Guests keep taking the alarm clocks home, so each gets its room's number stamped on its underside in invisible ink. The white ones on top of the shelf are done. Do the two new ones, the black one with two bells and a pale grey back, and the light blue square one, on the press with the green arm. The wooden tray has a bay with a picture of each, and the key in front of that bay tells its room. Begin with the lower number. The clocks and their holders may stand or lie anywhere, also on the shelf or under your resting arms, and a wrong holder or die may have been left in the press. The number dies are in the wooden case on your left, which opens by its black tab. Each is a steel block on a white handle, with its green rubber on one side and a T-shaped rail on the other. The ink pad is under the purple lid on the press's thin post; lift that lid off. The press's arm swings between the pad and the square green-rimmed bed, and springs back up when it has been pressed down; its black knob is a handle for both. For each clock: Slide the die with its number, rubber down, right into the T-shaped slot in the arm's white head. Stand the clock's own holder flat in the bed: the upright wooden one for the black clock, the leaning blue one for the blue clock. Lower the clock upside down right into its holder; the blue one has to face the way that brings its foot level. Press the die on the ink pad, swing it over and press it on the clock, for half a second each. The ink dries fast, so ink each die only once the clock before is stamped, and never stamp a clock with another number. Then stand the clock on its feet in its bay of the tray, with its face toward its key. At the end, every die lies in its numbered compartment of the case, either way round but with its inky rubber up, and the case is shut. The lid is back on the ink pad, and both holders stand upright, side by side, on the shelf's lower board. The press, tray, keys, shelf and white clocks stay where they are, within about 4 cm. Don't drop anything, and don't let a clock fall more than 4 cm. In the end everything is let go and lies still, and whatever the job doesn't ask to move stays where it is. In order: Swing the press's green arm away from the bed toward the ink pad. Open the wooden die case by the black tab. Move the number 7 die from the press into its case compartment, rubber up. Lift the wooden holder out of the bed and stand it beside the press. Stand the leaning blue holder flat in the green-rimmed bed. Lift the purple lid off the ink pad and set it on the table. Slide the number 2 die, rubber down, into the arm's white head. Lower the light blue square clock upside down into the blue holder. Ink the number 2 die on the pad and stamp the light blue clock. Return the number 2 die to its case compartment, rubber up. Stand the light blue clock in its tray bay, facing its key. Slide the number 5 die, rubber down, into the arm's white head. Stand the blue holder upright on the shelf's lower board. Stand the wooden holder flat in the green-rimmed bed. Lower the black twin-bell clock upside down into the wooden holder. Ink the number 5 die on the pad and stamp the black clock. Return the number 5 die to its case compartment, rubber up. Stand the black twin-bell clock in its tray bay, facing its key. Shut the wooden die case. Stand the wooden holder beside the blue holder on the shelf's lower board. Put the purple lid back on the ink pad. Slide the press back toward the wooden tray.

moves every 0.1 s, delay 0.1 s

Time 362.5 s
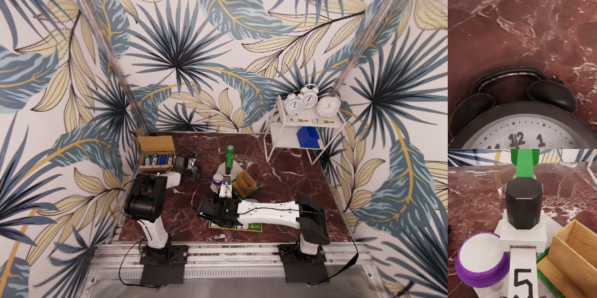C552 R513680336504544589600501495020 L461719373517578560596502471086

L502499501
L502499501
hold
hold
L501499501501501500514
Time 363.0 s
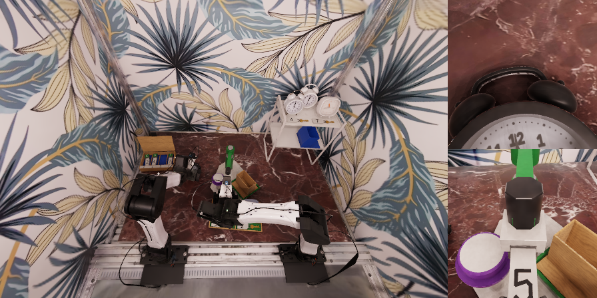C552 R513680336504544589600501495020 L461719373518577561596501471086

L501499501501501500506
L501499501501500500505
L500497502
L500496503
L500496502
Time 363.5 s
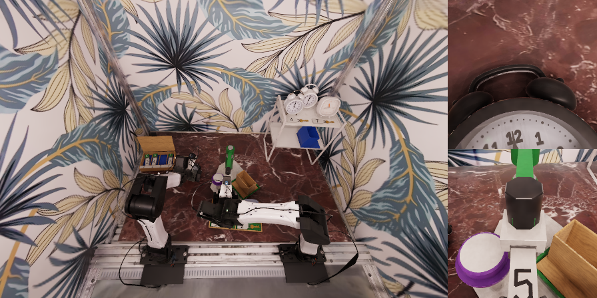C552 R513680336504545589600501495020 L461720373518577561595501470090

L500496501495500502500
L500497500490500503500
L500496500484500505500
L499497499480500507500
L497502492476499508500
